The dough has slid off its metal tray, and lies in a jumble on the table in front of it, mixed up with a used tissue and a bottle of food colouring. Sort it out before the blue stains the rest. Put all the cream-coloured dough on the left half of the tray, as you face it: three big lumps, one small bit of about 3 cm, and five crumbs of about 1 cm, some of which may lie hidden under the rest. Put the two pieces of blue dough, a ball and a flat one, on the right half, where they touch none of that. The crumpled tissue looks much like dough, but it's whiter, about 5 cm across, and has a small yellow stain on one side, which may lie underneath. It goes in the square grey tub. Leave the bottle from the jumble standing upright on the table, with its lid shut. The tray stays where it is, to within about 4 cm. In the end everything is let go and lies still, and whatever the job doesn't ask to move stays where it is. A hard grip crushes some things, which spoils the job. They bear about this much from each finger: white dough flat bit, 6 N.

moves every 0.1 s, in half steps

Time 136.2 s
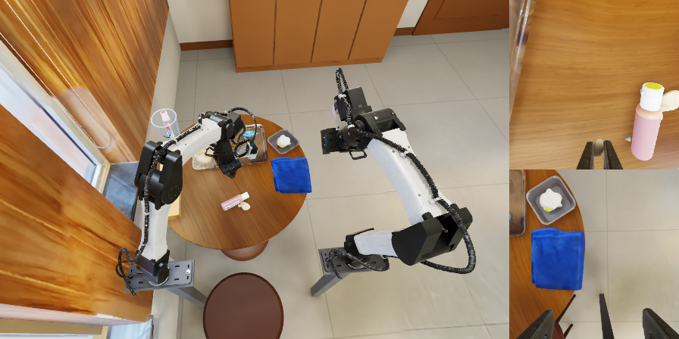C558 R553665373496588548600501507069 L470710374511599488550484415009

L464502583514450517500
L462502580516450517500
L464502583516450517500
L462504582515450519500
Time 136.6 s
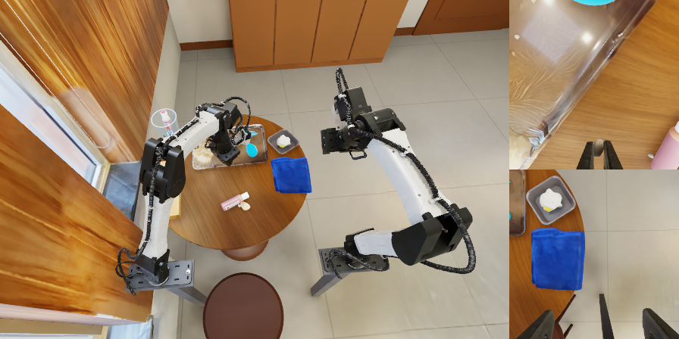C558 R553665373496588548600501507069 L467709388507600498569494428009

L463504585515448519500
L459504584513448519500
L457508583513448519500
L457510577513450519500
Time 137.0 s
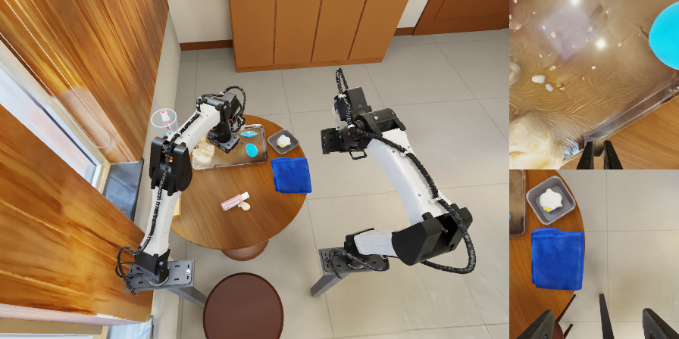C558 R553665373496588548600501507069 L464709402501600507584503445009

L463510551508460515500
L466522534506464514500
L471530525507468513500
L475534526508470513500
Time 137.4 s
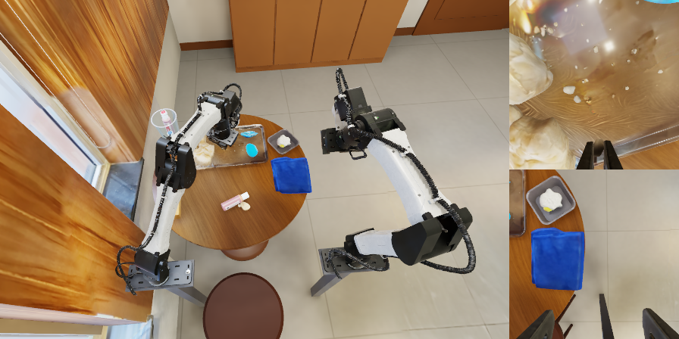C558 R553665373496588548600501507069 L461712407495599509591509459009

L478534531509472511500
L482532530510480507500
L487526527511486505500
L490522524511490504500
